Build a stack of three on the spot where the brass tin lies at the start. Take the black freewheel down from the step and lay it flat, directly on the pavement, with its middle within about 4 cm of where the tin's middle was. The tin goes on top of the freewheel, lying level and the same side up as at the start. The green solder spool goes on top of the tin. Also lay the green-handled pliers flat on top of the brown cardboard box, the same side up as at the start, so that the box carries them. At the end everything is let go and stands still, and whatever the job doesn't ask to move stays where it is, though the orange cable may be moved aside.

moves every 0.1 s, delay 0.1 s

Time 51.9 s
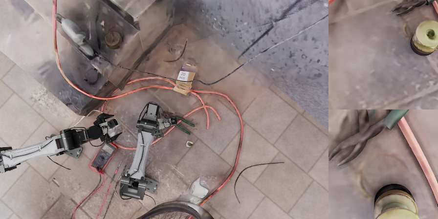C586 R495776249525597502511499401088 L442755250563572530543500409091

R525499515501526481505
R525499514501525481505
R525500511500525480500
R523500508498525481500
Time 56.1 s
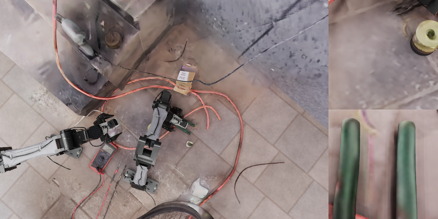C586 R522798249555576466452496413092 L442755250563572530543500409091

R507501503504499498500
R505499503504499498500
R505499503503499499500
R504500502503499499500
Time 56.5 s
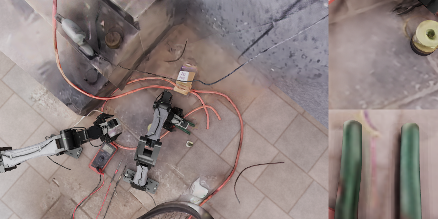C586 R523799249556576466452497412092 L442755250563572530543500409091

R504500502503499499500
R504499502503499499500
R503498502
R502498501
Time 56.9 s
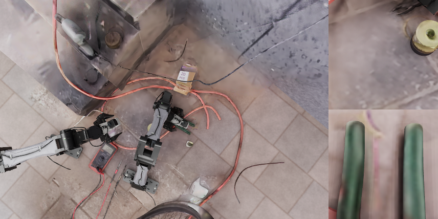C586 R524799250557575467453498412092 L442755250563572530543500409091

R501497501
R500497501
R500497501
R499497501
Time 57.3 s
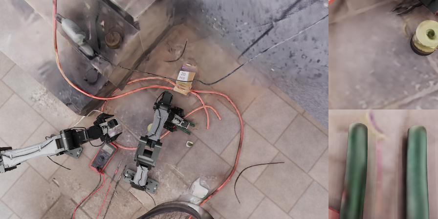C586 R524799250558575469453499412092 L442755250563572530543500409091

R498497501
R499497501
R499497500
R498498500
